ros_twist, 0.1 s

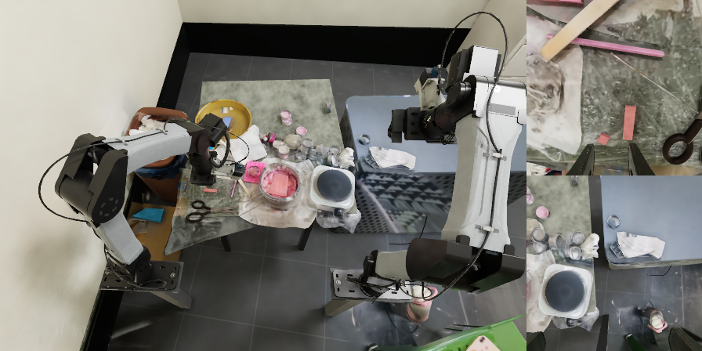R 273 -348 306, 48 0 -88, 1 -100 0, 92. L 280 155 48, 8 -2 -100, -100 1 -8, 28. Camera -166 -30 821, 52 2 -86, 4 -100 0

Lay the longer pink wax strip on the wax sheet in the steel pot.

right_twist: {linear: {x: 0.000, y: 0.000, z: 0.000}, angular: {x: 0.00, y: 0.00, z: 0.00}}
right_gripper: {position: 0.092}
left_twist: {linear: {x: 0.000, y: 0.000, z: 0.000}, angular: {x: 0.00, y: 0.00, z: 0.00}}
left_gripper: {position: 0.028}
